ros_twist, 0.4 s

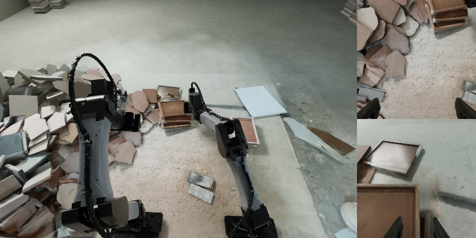R 640 27 74, 81 28 -51, 26 -96 -13, 38. L 276 268 318, 46 -3 -89, -1 -100 3, 93. Camera -101 43 824, 64 4 -77, 4 -100 -2

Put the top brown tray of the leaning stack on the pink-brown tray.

right_twist: {linear: {x: 0.000, y: 0.002, z: -0.025}, angular: {x: 0.00, y: 0.00, z: 0.00}}
right_gripper: {position: 0.039}
left_twist: {linear: {x: 0.000, y: 0.000, z: 0.000}, angular: {x: 0.00, y: 0.00, z: 0.00}}
left_gripper: {position: 0.093}
